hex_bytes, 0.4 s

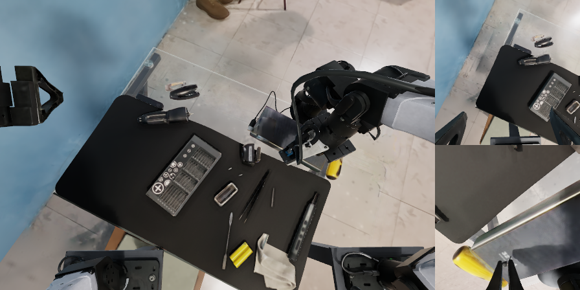R 251 530 167, 4 100 -5, -41 7 91, 5. L -265 271 159, 1 87 48, 100 -1 -1, 92. Camera 587, 1 95 32, 100 -2 0

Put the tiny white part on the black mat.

D367FC7C77F780658CFFF800800800800800800000
